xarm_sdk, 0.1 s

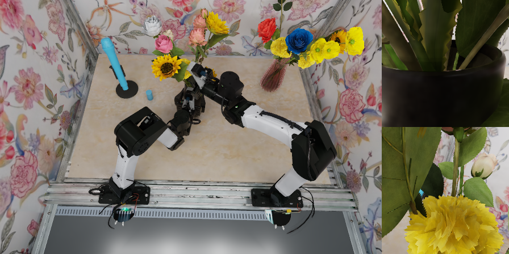R 368 72 313, 58 82 3, 77 -56 32, 2. L 409 39 144, 98 -21 7, -21 -98 -1, 83. Camera -157 45 907, 46 0 -89, 2 -100 1
right.set_servo_cartesian([367.7, 72.5, 313.4, 84.6, -71.5, 149.8])
right.set_gripper_position(17)
left.set_servo_cartesian([408.8, 38.7, 143.7, -8.3, -85.7, 176.2])
left.set_gripper_position(756)

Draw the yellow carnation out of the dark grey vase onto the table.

right.set_servo_cartesian([365.6, 56.0, 361.9, 71.5, -74.9, 161.9])
right.set_gripper_position(0)
left.set_servo_cartesian([408.8, 38.8, 143.7, -8.3, -85.7, 176.3])
left.set_gripper_position(380)
